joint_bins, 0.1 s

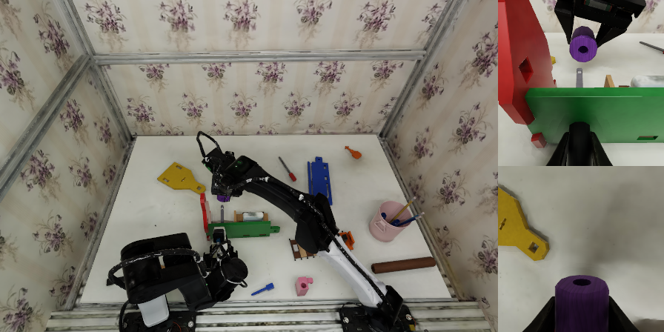R joints 49 151 147 -61 10 49, 410 135 80, 41 21 -89, 2 -98 -22, 47. L joints -66 99 11 53 -63 -33, 239 138 44, 96 3 -26, 3 -100 1, 19. Camera -149 59 875, 64 -2 -77, -2 -100 0

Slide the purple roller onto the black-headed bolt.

128 129 126 129 128 128 90 128 128 128 128 128 128 20
